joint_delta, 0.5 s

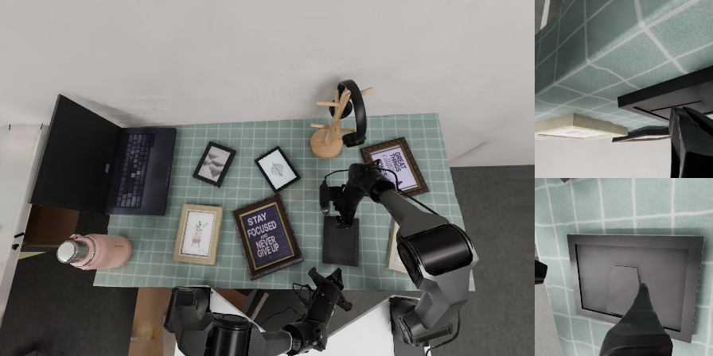R joints 20 118 -69 20 64 -77, 261 -137 58, -39 14 -91, 91 -6 -40, 57. L joints -98 123 -59 84 40 56, 93 -126 49, 58 -41 -71, 67 74 11, 0. Camera 153 8 893, 27 10 -96, 4 -100 -9

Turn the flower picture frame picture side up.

R504519512519465485501 L507528503536492456500
